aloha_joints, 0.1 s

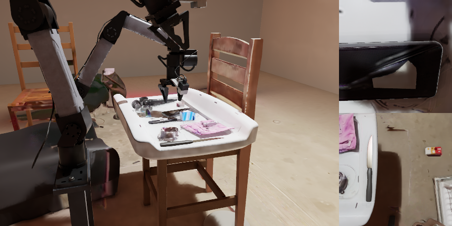R joints -12 76 100 -85 -5 -11, 272 -269 323, 48 0 -88, 0 -100 0, 92. L joints -4 122 100 -68 0 75, 406 201 69, -1 0 -100, -98 -17 1, 67. Camera 56 -914 345, 27 92 -28, 96 -29 -1
[-0.078, 2.132, 1.744, -1.187, 0.007, 1.315, 0.73, -0.212, 1.324, 1.739, -1.481, -0.094, -0.185, 1.00]

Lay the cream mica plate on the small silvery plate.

[-0.084, 2.154, 1.692, -1.105, 0.009, 1.315, 0.73, -0.212, 1.324, 1.739, -1.481, -0.094, -0.185, 1.00]
